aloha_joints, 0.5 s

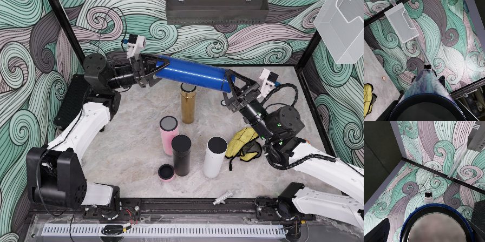R joints 42 60 34 46 0 73, 263 -72 400, 70 61 37, 46 1 -89, 88. L joints -8 77 57 37 69 -80, 307 101 408, 20 -97 10, -47 0 88, 65. Camera -176 46 858, 55 1 -83, 1 -100 -1
[-0.148, 1.338, 0.997, 0.649, 1.210, -1.390, 0.66, 0.740, 1.042, 0.595, 0.811, -0.001, 1.273, 0.89]

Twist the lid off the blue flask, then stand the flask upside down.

[-0.149, 1.336, 0.980, 0.662, 1.205, -1.396, 0.48, 0.343, 1.078, 0.703, 0.645, -0.826, 1.249, 0.90]
